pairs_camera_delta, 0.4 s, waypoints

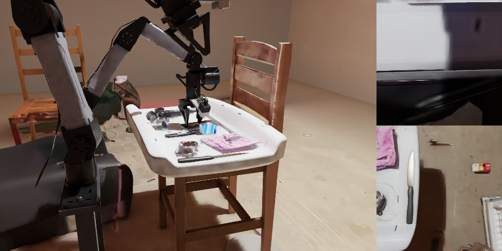R 20 -170 660, 47 80 38, 29 27 -92, 92. L 20 -18 1214, 1 96 29, -89 14 -43, 55. Camera 345, -1 -96 -28

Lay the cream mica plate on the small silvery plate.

R: position x=+0 y=+0 z=+0 | L: position x=+1 y=+2 z=-2 rotation rx=-0.3 ry=+0.1 rz=+0.1 grip=-11
